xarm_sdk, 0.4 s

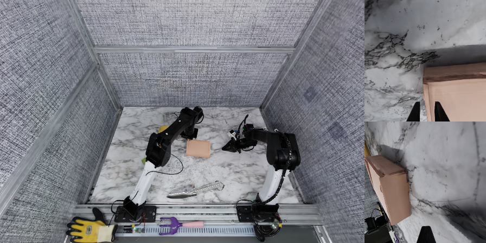R 352 -193 29, 5 78 -62, -7 -61 -79, 0. L 402 32 70, 7 1 -100, -24 -97 -2, 16. Camera -124 72 881, 64 0 -77, 0 -100 0
right.set_servo_cartesian([352.1, -192.5, 28.9, -128.2, 1.4, -5.0])
right.set_gripper_position(0)
left.set_servo_cartesian([401.7, 32.1, 70.0, -178.6, -3.8, -13.7])
left.set_gripper_position(147)

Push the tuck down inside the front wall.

right.set_servo_cartesian([352.1, -192.4, 28.9, -128.2, 1.4, -5.0])
left.set_servo_cartesian([398.7, 35.6, 63.8, -179.4, -1.8, -13.8])
left.set_gripper_position(149)
